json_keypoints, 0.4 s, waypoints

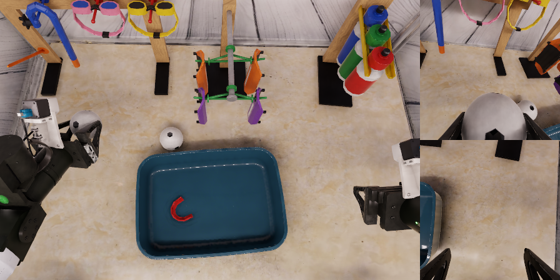R 252 -329 218, 52 6 -85, 10 -100 -1, 87. L 377 267 205, 87 -21 -45, -12 -97 22, 63. Camera 154 -4 754, 34 1 -94, 2 -100 0
{"right": {"points": [189.9, -336.1, 320.4, 246.7, -275.8, 218.4, 257.0, -382.5, 217.4]}, "left": {"points": [272.5, 292.4, 258.4, 372.0, 227.3, 213.8, 382.0, 307.4, 195.9]}}

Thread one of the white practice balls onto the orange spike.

{"right": {"points": [189.7, -336.3, 320.4, 246.5, -275.6, 218.4, 256.9, -382.9, 217.3]}, "left": {"points": [278.9, 334.8, 272.6, 394.4, 298.6, 242.3, 389.1, 364.0, 221.7]}}
